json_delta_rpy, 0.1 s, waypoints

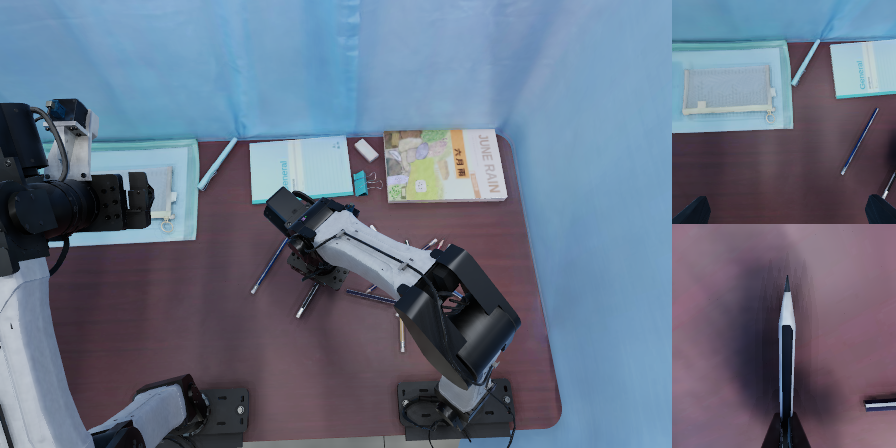R 234 -3 27, -2 1 -100, -53 -85 0, 6. L 273 268 313, 50 -1 -87, -1 -100 1, 95. Camera 15 -13 867, 35 -2 -93, -4 -100 1

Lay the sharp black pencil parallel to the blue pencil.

{"right": {"position": {"x": 2.8, "y": -1.0, "z": -5.7}, "rotation": {"roll": -0.2, "pitch": -0.7, "yaw": -0.4}, "grip": 0.00}, "left": {"position": {"x": 0.0, "y": 0.0, "z": 0.1}}}
